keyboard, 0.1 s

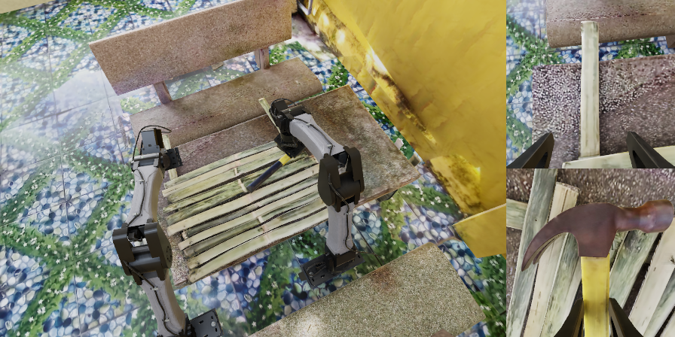R 145 845 496, 18 98 12, 68 -3 -73, 25. L -321 832 453, -17 85 51, 95 -1 33, 72. Camera 927, 0 89 45, 100 0 0

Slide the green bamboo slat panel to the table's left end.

R> d13 f1 w3 q2 x25 L> f9
